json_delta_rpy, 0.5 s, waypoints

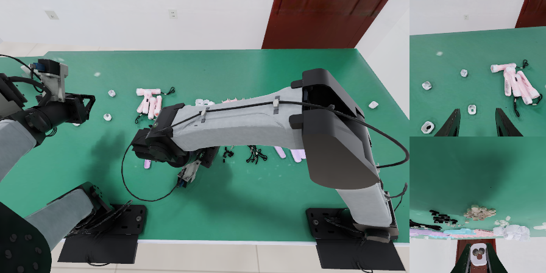R 199 47 50, 54 -32 -78, 50 87 0, 19. L 292 398 146, 88 -11 -45, -12 -99 0, 43. Camera -68 43 522, 53 3 -85, 2 -100 -2

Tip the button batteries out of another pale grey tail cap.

{"right": {"position": {"x": 5.4, "y": -7.1, "z": 12.0}, "rotation": {"roll": -5.6, "pitch": -9.1, "yaw": 3.4}, "grip": 0.17}, "left": {"position": {"x": -0.3, "y": -0.4, "z": -0.2}, "rotation": {"roll": -0.3, "pitch": -0.2, "yaw": -0.1}}}
